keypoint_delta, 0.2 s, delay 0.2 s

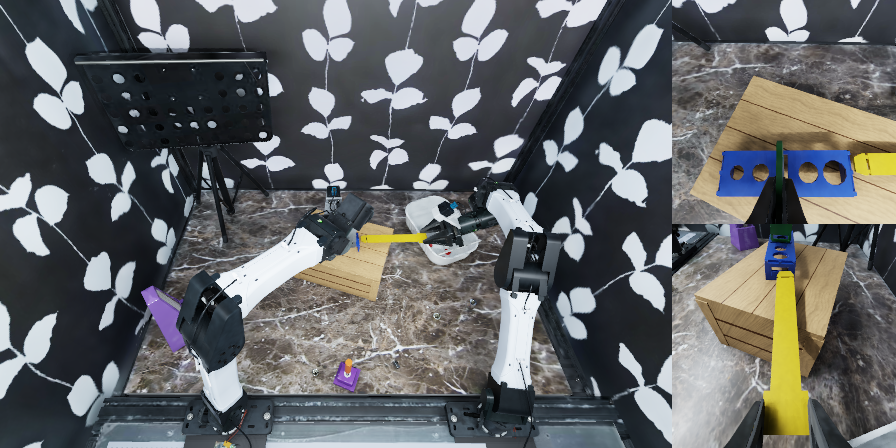R 266 732 551, -89 45 -5, -7 -4 100, 33. L -3 660 513, -6 71 70, 100 2 7, 4. Camera 871, 1 78 63, 100 -1 0

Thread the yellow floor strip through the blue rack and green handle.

R499498495499494505501499482 L497498498501495504510496504
